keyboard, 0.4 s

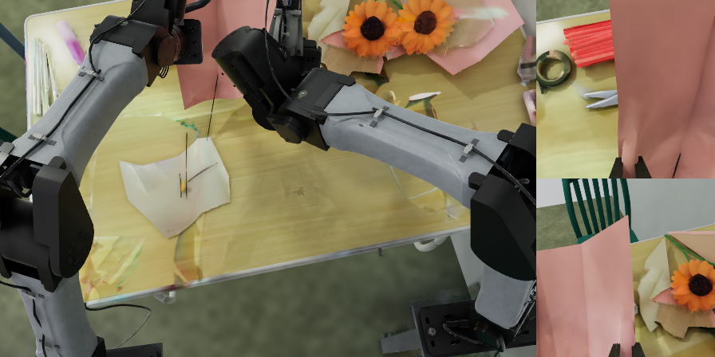R 17 635 470, 11 43 90, 99 0 -12, 8. L -169 701 515, -5 79 62, 100 3 4, 8. Camera 852, -2 93 36, 100 2 0

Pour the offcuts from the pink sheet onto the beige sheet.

R> a7 r1 s6 x6 L> a8 r2 s6 x6
